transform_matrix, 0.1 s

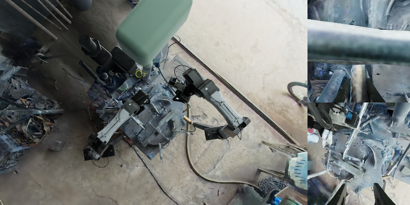R 279 -130 1055, -11 61 -78, 74 -47 -47, 45. L 270 103 919, 6 -4 -100, -85 -53 -3, 26. Camera 212 0 2073, 5 0 -100, -16 -99 -1
right matrix: 0.659 0.744 -0.107 0.279 0.634 -0.473 0.612 -0.130 0.405 -0.471 -0.784 1.055; gripper: 0.045
left matrix: 0.527 -0.848 0.058 0.270 -0.848 -0.529 -0.038 0.103 0.063 -0.029 -0.998 0.919; gripper: 0.026

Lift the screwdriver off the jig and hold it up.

right gripper: 0.047
left matrix: 0.527 -0.848 0.059 0.271 -0.848 -0.529 -0.039 0.103 0.064 -0.029 -0.998 0.919; gripper: 0.000
